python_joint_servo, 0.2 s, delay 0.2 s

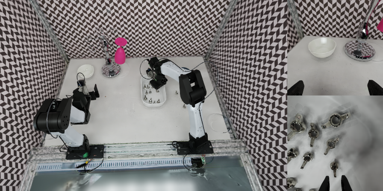R joints 25 124 97 -56 3 -11, 403 -129 51, 12 0 -99, 57 -82 7, 19. L joints 0 91 13 68 -3 -2, 372 317 122, 98 6 -19, 7 -100 3, 91. Camera -184 -2 891, 53 -3 -85, -4 -100 1
right.servo_j([0.430, 2.168, 1.700, -0.986, 0.055, -0.187])
right.gripper.move(0.019)
left.servo_j([0.000, 1.587, 0.230, 1.184, -0.060, -0.032])
left.gripper.move(0.091)

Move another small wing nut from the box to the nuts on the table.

right.servo_j([0.434, 2.178, 1.696, -0.970, 0.062, -0.195])
